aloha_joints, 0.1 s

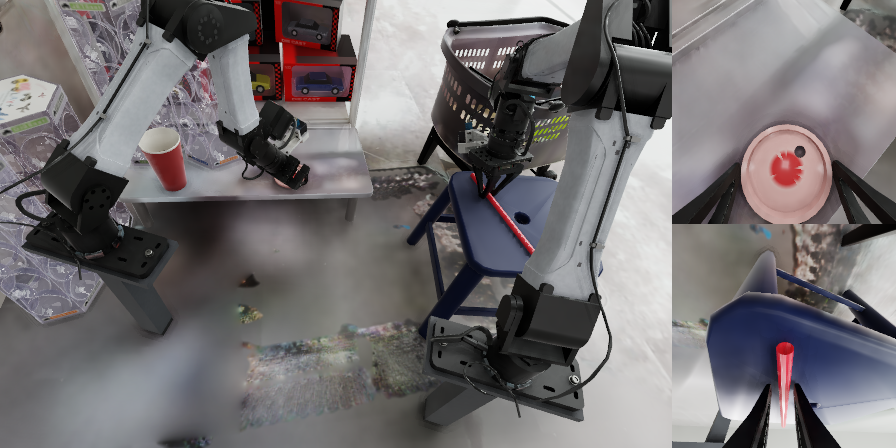R joints 5 129 90 -63 7 -29, 366 -296 169, -19 -13 -97, 57 -82 0, 25. L joints -20 145 58 33 0 0, 422 156 17, 55 -20 -81, -35 -94 0, 95. Camera -229 -88 690, 61 10 -78, 27 -96 9
[-0.348, 2.536, 1.011, 0.576, 0.003, 0.005, 1.00, 0.091, 2.246, 1.573, -1.098, 0.120, -0.504, 0.26]

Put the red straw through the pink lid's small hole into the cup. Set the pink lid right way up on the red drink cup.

[-0.348, 2.536, 1.011, 0.576, 0.003, 0.005, 0.98, 0.092, 2.250, 1.570, -1.097, 0.120, -0.504, 0.22]
